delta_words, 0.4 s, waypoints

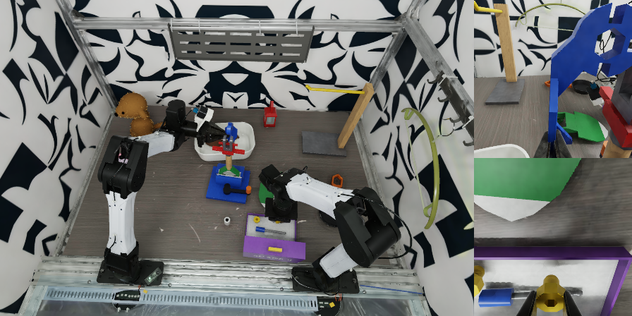R 142 879 346, 0 100 -5, 99 -1 -12, 21. L -38 721 593, 98 2 -18, -18 2 -98, 5. Camera 925, 0 82 57, 100 0 0

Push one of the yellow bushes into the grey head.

R left 22 up 73 away 31 tipaway 16 ccw 15 tipleft 12 close 21 L right 3 down 4 near 2 tipnear 1 close 5
